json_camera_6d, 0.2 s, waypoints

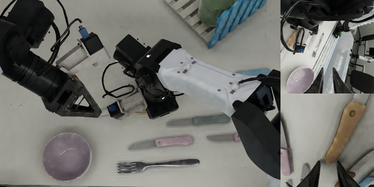R 38 31 873, 2 35 94, -39 -86 33, 35. L -87 30 661, 72 49 49, 39 31 -87, 20. Camera 853, -1 -32 -95
{"right": {"position": [0.038, 0.031, 0.873], "rotation": [-0.921, 0.370, -0.123, -0.390, -0.860, 0.328], "gripper": 0.035}, "left": {"position": [-0.087, 0.030, 0.661], "rotation": [0.582, -0.813, -0.033, 0.385, 0.311, -0.869], "gripper": 0.020}}

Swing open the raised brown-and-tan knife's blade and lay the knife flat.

{"right": {"position": [0.037, 0.021, 0.848], "rotation": [-0.921, 0.370, -0.125, -0.390, -0.863, 0.321], "gripper": 0.036}, "left": {"position": [-0.087, 0.030, 0.661], "rotation": [0.582, -0.813, -0.032, 0.385, 0.310, -0.869], "gripper": 0.020}}
